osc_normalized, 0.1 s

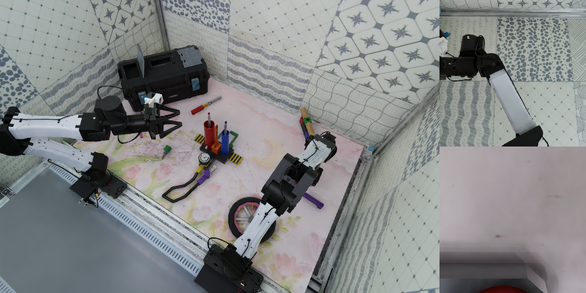R 421 -367 30, 0 0 -100, 4 -100 0, 55. L 224 50 339, 67 -74 -1, 1 -1 100, 53. Camera -131 -339 964, 46 30 -84, 54 -84 0

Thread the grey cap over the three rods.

[0.001, -0.005, -0.002, 0.000, -0.001, -0.007, -0.14, 0.000, 0.000, 0.000, 0.000, 0.000, 0.000, -0.18]
